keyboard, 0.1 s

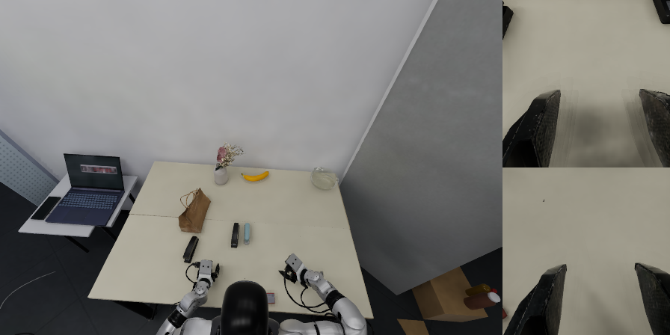R 167 984 319, -60 63 49, 63 1 77, 45. L -157 1027 340, 8 54 83, 99 1 -11, 53. Camera 1057, 2 74 68, 100 -2 0

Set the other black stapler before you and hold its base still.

L> a7 r1 s2
